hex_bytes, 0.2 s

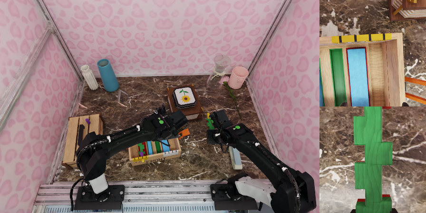R 246 826 362, -3 94 35, 100 3 0, 30. L 23 795 379, 10 91 40, 98 -15 10, 51. Camera 940, -2 83 55, 100 2 0

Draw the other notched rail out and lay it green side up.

78680993F7FD7F77F5FFF7AD79A8318F584E8026E0
